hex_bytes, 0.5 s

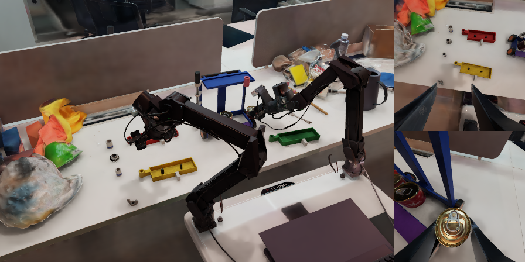R 247 868 1308, -65 54 54, 64 -1 77, 53. L -148 704 887, -31 82 49, 84 -1 55, 62. Camera 930, 0 60 80, 100 0 0

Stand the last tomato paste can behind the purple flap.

7FB7E18028128058069318008008008008008004AE
